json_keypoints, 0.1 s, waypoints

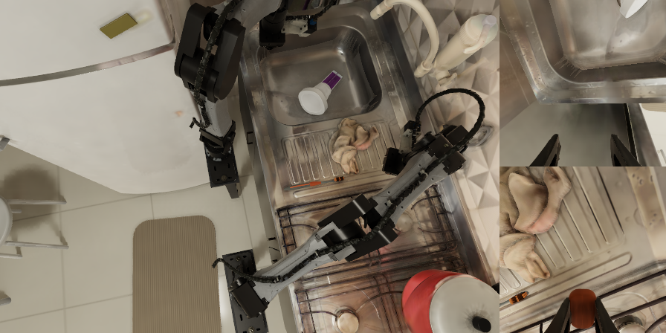R 471 52 123, 8 17 -98, 90 -44 -1, 24. L 201 462 213, 3 24 -97, -18 -95 -24, 49. Camera 39 -69 940, 5 23 -97, 98 -19 0
{"right": {"points": [462.3, 31.4, 241.0, 451.8, 61.6, 123.3, 491.0, 42.3, 123.0]}, "left": {"points": [198.0, 433.7, 329.2, 194.9, 429.1, 204.4, 207.6, 495.2, 220.9]}}

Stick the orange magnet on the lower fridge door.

{"right": {"points": [461.4, 32.7, 246.0, 453.8, 62.1, 128.3, 488.4, 45.1, 128.1]}, "left": {"points": [197.3, 432.4, 327.9, 193.8, 428.7, 203.2, 206.6, 494.6, 220.0]}}
